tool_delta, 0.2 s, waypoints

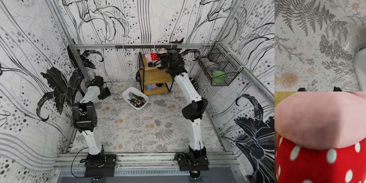R 159 500 745, -32 27 91, -8 -96 25, 61. L -261 758 585, 10 90 42, 87 -28 41, 30. Camera 893, 0 77 64, 100 1 0

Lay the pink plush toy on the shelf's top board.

R500508501497499500472 L499500500500500500499
